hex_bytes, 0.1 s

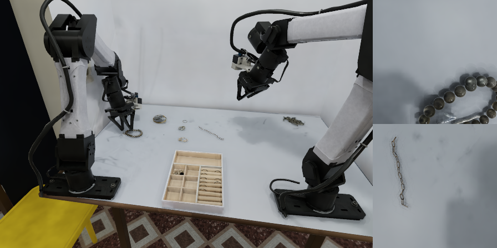R 197 289 704, -25 87 42, 86 0 52, 40. L -234 441 753, 25 95 -18, 83 -31 -46, 45. Camera 467, 0 49 87, 100 0 0

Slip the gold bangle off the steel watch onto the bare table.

8008008008008008008F586083A7C084082E74381E
